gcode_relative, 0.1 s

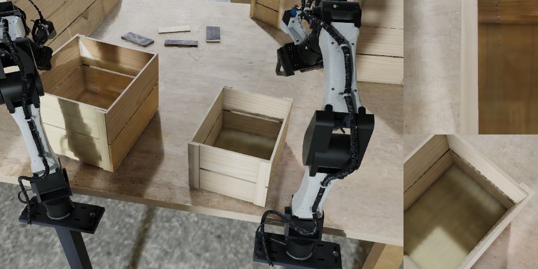R 282 -238 361, 52 35 -78, 55 -83 0, 60. L 376 493 231, 59 -2 -81, -13 -99 -7, 8. Camera -586 -181 855, 75 14 -64, 19 -98 0

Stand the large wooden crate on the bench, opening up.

T1 G91 G1 X0.0 Y0.0 Z0.0 A0.0 B0.0 C0.0 S60.2
T2 G91 G1 X0.0 Y4.8 Z-4.5 A-0.9 B0.1 C0.2 S1.9
